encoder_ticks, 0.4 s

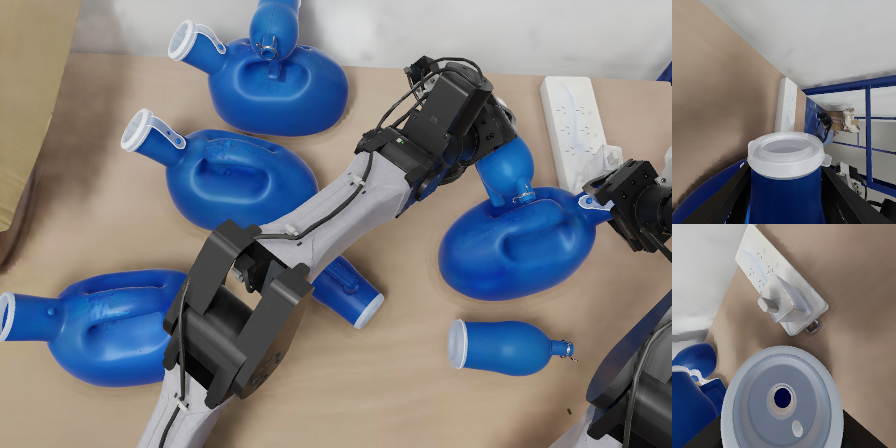R joints -34 109 86 -44 -28 15, 413 -379 115, 55 21 -81, -53 -66 -53, 54. L joints -38 128 109 -13 7 -68, 489 -215 163, 57 -62 -54, 11 -59 80, 62. Camera -16 14 853, 46 -3 -89, 2 -100 5
1657,3293,3031,1546,1726,2216,54,1610,3508,3288,1905,2131,1280,62

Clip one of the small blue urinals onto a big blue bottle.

1656,3280,3018,1537,1719,2208,14,1601,3520,3308,1934,2123,1253,22
